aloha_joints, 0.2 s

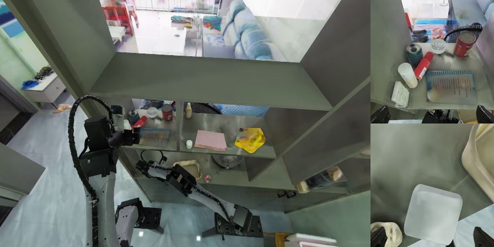R joints 63 184 147 -51 25 89, 301 196 72, 38 -18 -91, -45 -89 -1, 93. L joints 19 51 66 -48 15 9, 274 276 619, 85 1 -52, 1 -100 0, 93. Camera -81 31 1127, 62 1 -79, 6 -100 3
[0.326, 0.893, 1.146, -0.830, 0.269, 0.165, 1.00, 1.097, 3.219, 2.559, -0.898, 0.431, 1.557, 1.00]

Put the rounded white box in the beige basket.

[0.326, 0.893, 1.146, -0.830, 0.269, 0.165, 1.00, 1.091, 3.217, 2.531, -0.869, 0.428, 1.547, 1.00]
